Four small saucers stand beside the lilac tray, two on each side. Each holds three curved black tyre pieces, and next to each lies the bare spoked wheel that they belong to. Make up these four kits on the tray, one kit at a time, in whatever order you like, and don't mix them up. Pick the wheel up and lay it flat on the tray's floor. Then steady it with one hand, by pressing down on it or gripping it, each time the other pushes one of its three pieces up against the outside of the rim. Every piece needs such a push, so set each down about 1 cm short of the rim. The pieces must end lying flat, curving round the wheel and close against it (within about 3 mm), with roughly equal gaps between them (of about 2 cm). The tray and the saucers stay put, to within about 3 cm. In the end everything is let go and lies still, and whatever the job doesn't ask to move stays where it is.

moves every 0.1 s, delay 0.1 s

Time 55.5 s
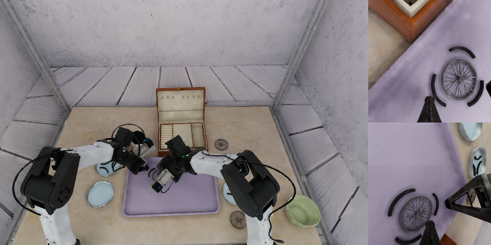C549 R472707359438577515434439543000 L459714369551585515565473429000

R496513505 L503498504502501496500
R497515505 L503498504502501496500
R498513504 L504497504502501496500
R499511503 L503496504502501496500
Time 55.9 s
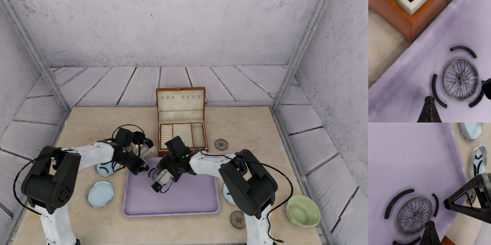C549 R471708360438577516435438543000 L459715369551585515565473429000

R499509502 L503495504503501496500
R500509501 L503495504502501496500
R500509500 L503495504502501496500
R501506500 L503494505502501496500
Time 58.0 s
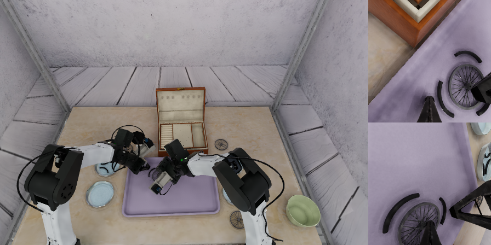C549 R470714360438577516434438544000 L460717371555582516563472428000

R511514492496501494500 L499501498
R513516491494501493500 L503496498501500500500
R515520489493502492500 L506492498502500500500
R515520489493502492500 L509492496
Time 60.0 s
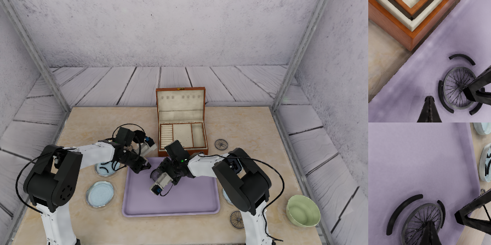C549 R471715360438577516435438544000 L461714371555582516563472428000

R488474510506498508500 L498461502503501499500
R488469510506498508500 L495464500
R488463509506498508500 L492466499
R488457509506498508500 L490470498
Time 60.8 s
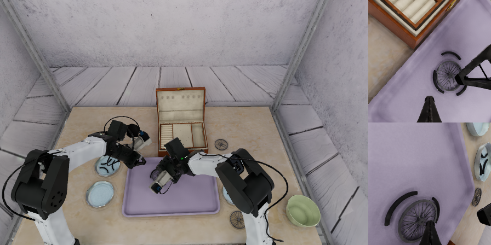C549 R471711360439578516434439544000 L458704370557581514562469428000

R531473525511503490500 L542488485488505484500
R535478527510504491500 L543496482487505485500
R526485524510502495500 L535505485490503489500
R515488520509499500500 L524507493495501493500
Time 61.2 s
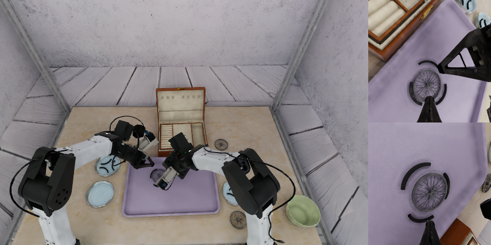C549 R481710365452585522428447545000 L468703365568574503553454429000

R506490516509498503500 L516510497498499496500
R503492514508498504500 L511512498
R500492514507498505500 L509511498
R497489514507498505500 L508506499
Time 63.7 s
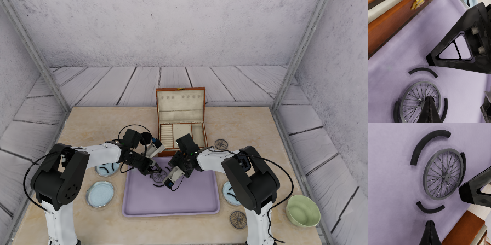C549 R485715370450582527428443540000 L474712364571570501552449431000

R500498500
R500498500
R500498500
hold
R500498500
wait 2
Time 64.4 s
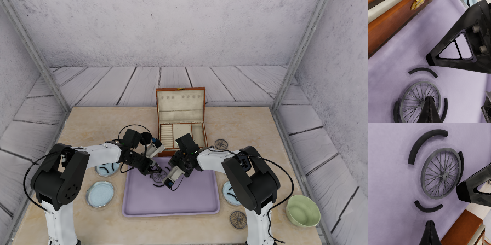C549 R485714370450582528428443540000 L474712364571570501552449431000

hold
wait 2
R502506501 L500504499
R502510501 L501509496
R502513501 L501509496
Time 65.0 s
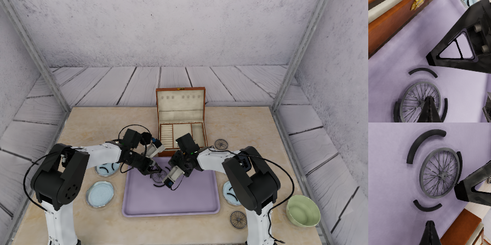C549 R485714370450582528428443540000 L474712364571570501551449431000

R502516500 L501507498
R503517499 L500503501
R504518497498500498500 L499503502
R504519496497500498500 L499504501
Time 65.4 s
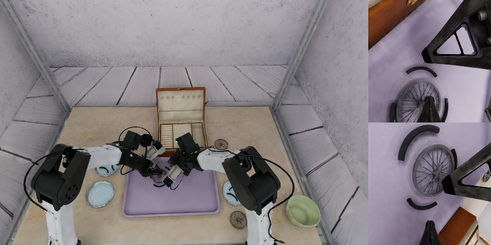C549 R484713372448580530429440538000 L475713363571570501551450430000

R505520495496500497500 L499504500
R505520495496500497500 L496508499
R505520495496500497500 L493511497498499502500
R505517495497500498500 L491515496497499505500
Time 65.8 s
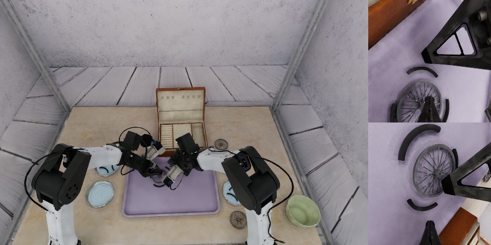C549 R484714371449581529429441539000 L475714363571570501551449430000

R504511496 L489516496497498507500
R498501498 L488517496497498508500
R493496498501500500500 L485521495496498510500
R489496497 L485521495496498509500
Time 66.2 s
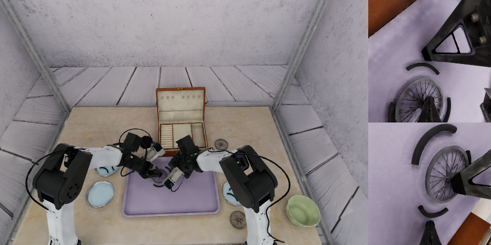C549 R485717370450582528429443540000 L474715362571571500551449431000

R487497496 L485520495496498509500
R485496496 L486520495496498509500
R484495497 L486520494496498509500
R486494499502501500500 L485520495496498509500
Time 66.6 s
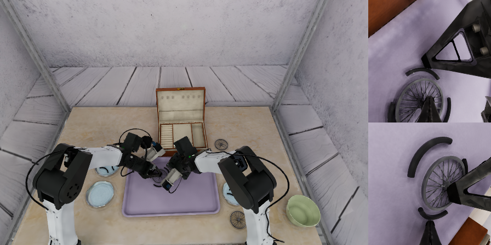C549 R483717369450582528428443540000 L474715362571571500551449431000

R486493501 L486520495496498509500
R488493502 L486519494496498509500
R487492502 L486519495497498509500
R493492502501499502500 L486519495497498509500
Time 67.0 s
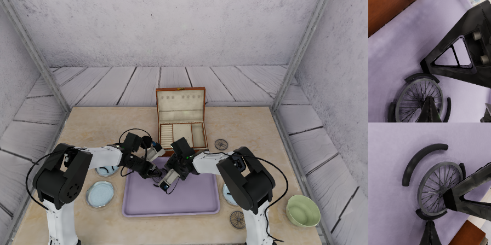C549 R481717368451582529428443541000 L474715362571570500551449431000

R500491501500498502500 L487519495497498509500
R502487504501498503500 L486519494496498509500
R502483505501497503500 L486519494496498509500
R503477506502497503500 L486519494496498509500
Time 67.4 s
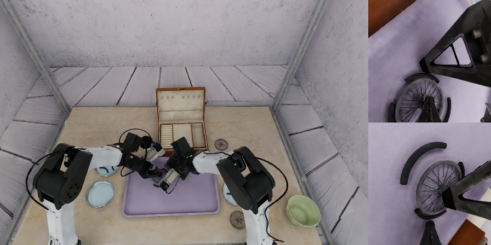C549 R482717369451582529429443541000 L474715362571570500551449431000

R502472505502497502500 L486519495496498509500
R499464505503497503500 L487519495496498509500
R496458504504497503500 L487519495497498509500
R496465489503498502500 L487519495497498509500
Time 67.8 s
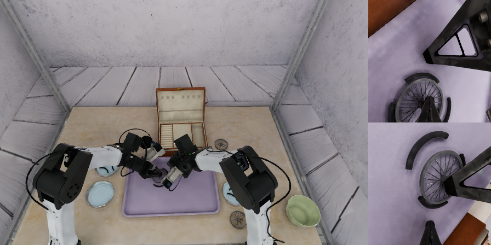C549 R484715370451583528428444541000 L474715362571570500551449431000

R497476474 L487519495497498509500
R499487462500499500500 L486519495496498509500
R499495456499500499500 L486519495496498509500
R490494462 L486519495496498509500
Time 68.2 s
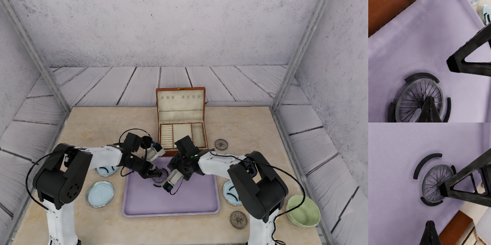C549 R485711362450583526428444540000 L474715362571570500551449431000

R482491468 L487519495497498509500
R475489472504502502500 L487519495497498509500
R474490473504503503500 L487519495497498509500
R474496482503503503500 L486519495496498509500
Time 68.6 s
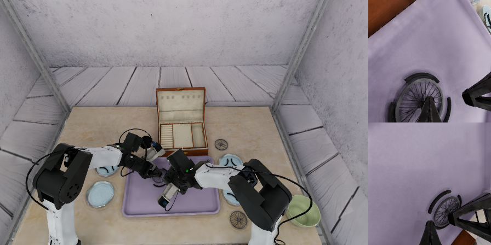C549 R480713349452584524426446539000 L474715362571570500551449431000

R474500492503504503500 L486519495496498509500
R481504502504504503500 L486519495496498509500
R488510505503504502500 L487519495497498509500
R492507506503503502500 L487519495497498509500
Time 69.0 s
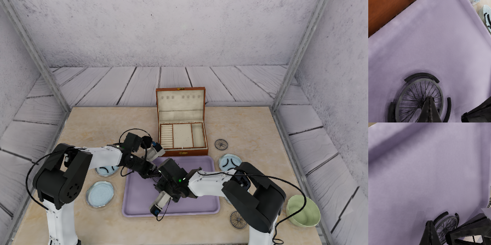C549 R474715344451584525426445540000 L474715362571570500551449431000

R494505505503502502500 L487519495497497509500
R495502502503501501500 L486519495496497509500
R497501501 L486519494496497509500
R498501499 L486519494496498509500
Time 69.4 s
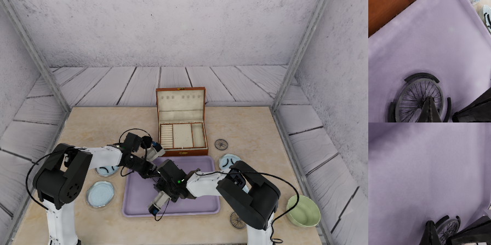C549 R473717346450582527428443540000 L474715362571570500551449431000

R499501499 L486519494496498509500
R499501499 L486519494496497509500
R499501498 L486519495496497509500
R497498503 L486519495496497509500
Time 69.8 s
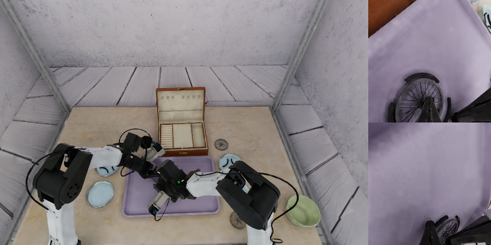C549 R473717346450582528428443540000 L474715362571570500551449431000

R496494508500500501500 L486519494496497509500
R496494512 L486519494496497509500
R497494514 L486519494496497509500
R497495514 L486519494496497509500
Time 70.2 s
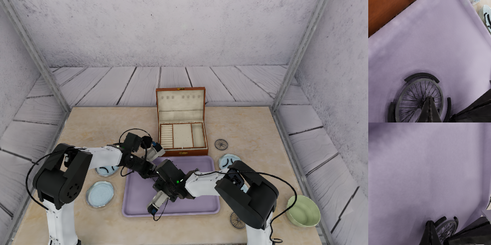C549 R472717347450582528428443540000 L474715362571570500551449431000

R498495514 L486519494496498509500
R498495512 L486519494496498509500
R498495511 L486519494496497509500
R499495509 L486519495496497509500
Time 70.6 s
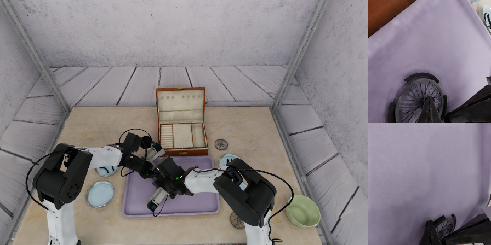C549 R471717349450582528429443540000 L474715362571570500551449431000

R499495510 L486519494496497509500
R499493505 L486519494496497509500
R499490500503500501500 L486519494496498509500
R500489497503500501500 L490513496497498506500
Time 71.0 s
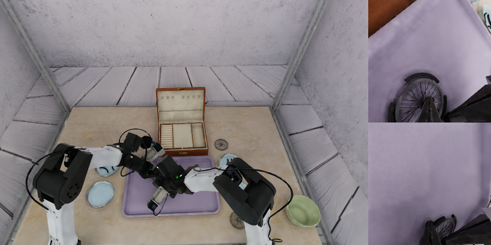C549 R471717350450582527428443540000 L474715362571570500551449431000

R501489495503501501500 L494507498499499503500
R501483494 L497501500500500501500
R501476493 L500496503502500498500
R498467497 L503490505503501496500
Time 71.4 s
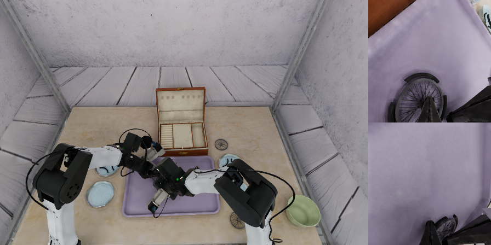C549 R472717348451582528428443540000 L474715362571570500551449431000

R497461501502501502500 L506485506504502494500
R498462502 L509480508505502492500
R498462502502500503500 L511475509506503490500
R502464499502500502500 L509470509506502491500
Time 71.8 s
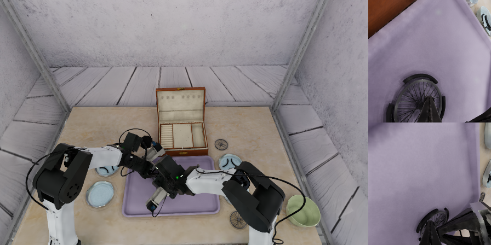C549 R472710347451582529428443540000 L475715362573569500549448430000

R505466497 L508466509506502493500
R506469497 L506462509506501494500
R507471497502500503500 L505456509506501495500
R517476499 L493458509505500496500
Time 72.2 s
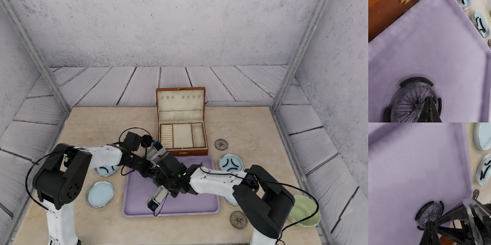C549 R474704346451582529428443540000 L476712362574567499547447430000

R526482499501499501500 L483463508504500498500
R530487499 L476471506503500499500
R526489499499498500500 L478476504502501500500
R515489497499497501500 L487477502503502499500
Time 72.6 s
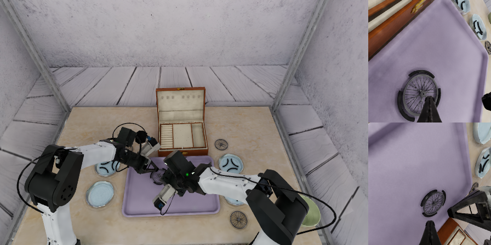C549 R481701346451582531429443541000 L470708364573568500550447431000

R512490496499496501500 L492476502504502498500
R511491496500496501500 L493477503505502498500
R512491497500497501500 L492476505505501498500
R511491497500497502500 L492477506505501499500
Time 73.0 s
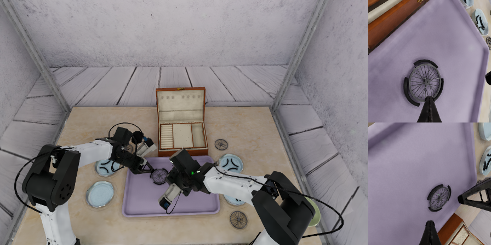C549 R485702346452583529428444541000 L466709362572570498551446432000

R509490498500497502500 L493476506505501499500
R509490498500497502500 L493477507505501499500
R509490498500497502500 L493477507506501499500
R507490497500498502500 L495478507506501499500
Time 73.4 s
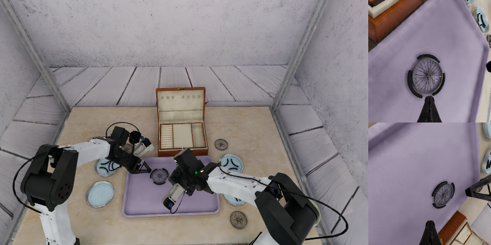C549 R488702346453583529428445541000 L463708362571571497551446433000

R504490497500498502500 L498478507506501499500
R501490497500497502500 L500478507506501499500
R501490498501497502500 L500478508507500498500
R501490498501498502500 L500479508507500498500
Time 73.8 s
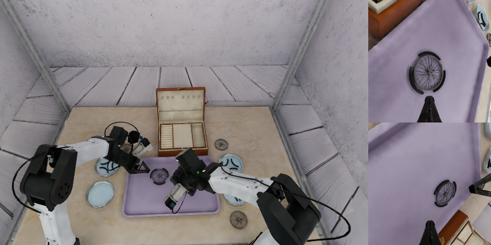C549 R489702346453583528427445541000 L462708362570571496551446433000

R501490498501498502500 L500479508507500498500
R500492499 L500482507506500499500
R500495499 L501488505504500499500
L500495502
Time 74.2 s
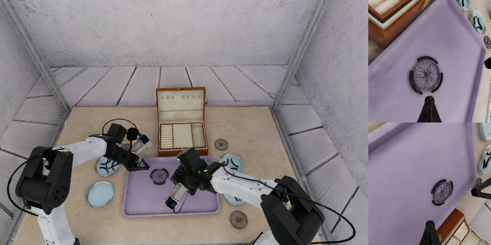C549 R489699345451582528428443540000 L462703364571570500550449431000

hold
hold
hold
R499499501
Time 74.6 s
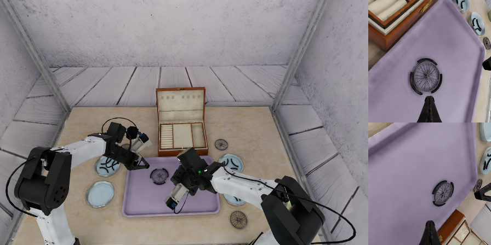C549 R489699345451583527427444540000 L462702364572570501550449430000

R499499501
R499498501
R499499501
R499499501
R500499501
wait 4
R508499497496504498500 L500502497506505501500
R517498494491508494500 L501502495512509502500
R530498487488510492500 L501502491517512503500
R538498483487512490500 L501500489520514503500
R537501482488510490500 L502497493519512503500
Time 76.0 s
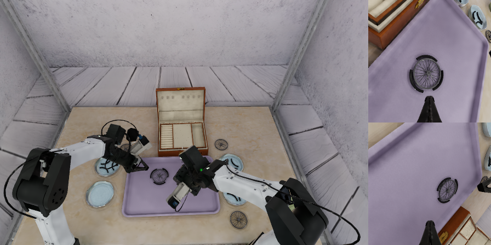C549 R494698344455586525428448547000 L461703362571571502546456423000

R540505479488510489540 L503497493519512503500
R544508477487510489540 L503499492519512503500
R546508476488510489540 L502500491518512503500
R548510473487510488540 L503500491518512503500
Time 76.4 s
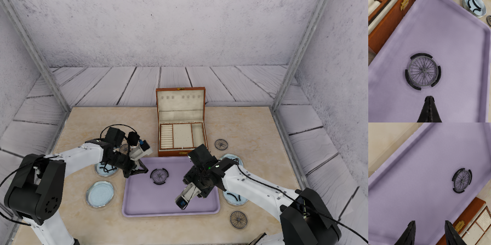C549 R504696340463590522430457557044 L461703358569572505538470412000

R549512470486510487537 L503499492519512503500
R548512470486510487518 L503500492519512504500
R549511469486510486500 L503499492519512504500
R550510468487510486500 L503500492519512504500
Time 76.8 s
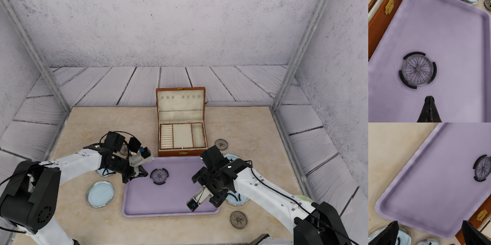C549 R517696335472594517434468567084 L461703355568573508528485405000

R549510469487509486500 L502500492518511504500
R550510468487509486500 L502500492518512504500
R549510467486509486500 L502500492518512504500
R548510467487508486500 L502500493518512504500
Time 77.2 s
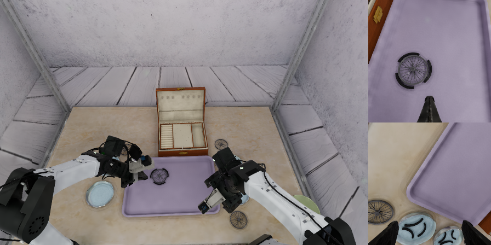C549 R530696330481597513440478577084 L462703351566574511517500401000

R547513466487507486500 L502500492518512504500
R546517467487507486500 L502500492518512505500
R543518468487506486500 L503500493517511504500
R531514474489503489500 L503500496513508503500
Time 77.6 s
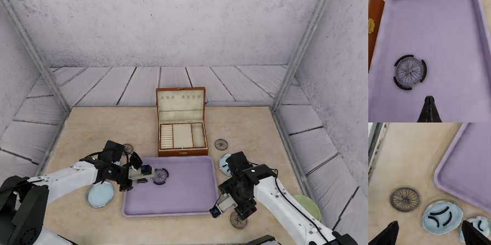C549 R542698324492599508447489584084 L462702347565575515504515401000

R521517480491500492500 L502500497512507503500
R515520484493499494500 L502501496512507504500
R513522485494498495500 L502500495512508504500
R511520489496498496500 L502500495511507503500
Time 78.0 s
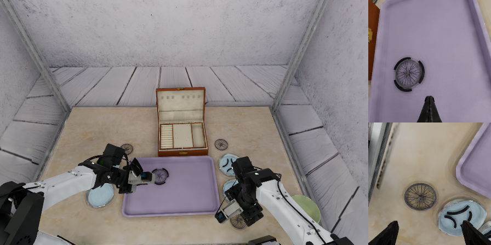C549 R548703320498600503450497586084 L462702345564575517496525403000

R509516492497498497500 L501500498510506502500
R508512493497498497500 L501501499507504502500
R506511493497498498500 L502501497508505502500
R505512493496499498500 L503501495510506503500
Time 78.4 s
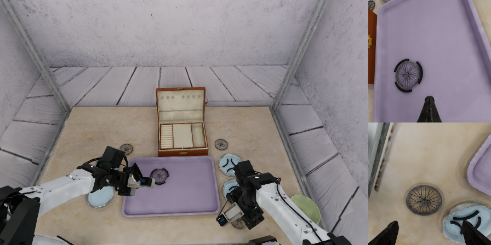C549 R550707319498600503449497586084 L462702344563575519490532406000

R505513492496499497500 L502501493511507503500
R504514492495499497500 L502500494512508504500
R504512491495499497500 L502500498510506503500
R505510491495499497500 L502500500507504502500
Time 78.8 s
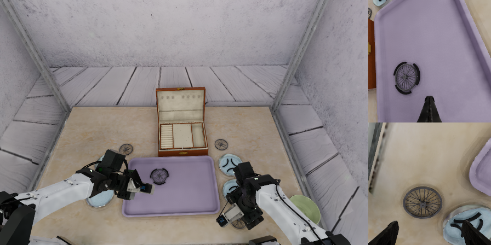C549 R550709319498600504449496586084 L462702341562576520482539410000

R505507491495499497500 L501501501505502501500
R505506490495499497500 L501501501503501501500
R504506489495499497500
R505506489495499497500 L502500501
